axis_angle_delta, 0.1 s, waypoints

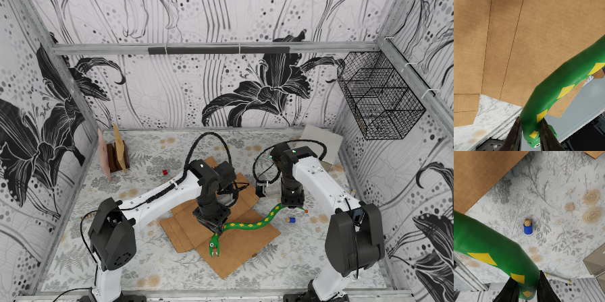R 285 -258 130, -2 -17 -98, 99 -13 0, 19. L 192 -10 136, -31 -20 -93, -52 -78 35, 20. Camera -117 -38 910, 63 0 -78, -1 -100 0

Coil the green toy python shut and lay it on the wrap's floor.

right position: 0.1 2.5 0.1; rotation: 0.00 0.00 -1.00 18.5; gripper: 0.0
left position: 0.6 3.0 -0.1; rotation: 0.03 0.04 1.00 15.6; gripper: 0.0
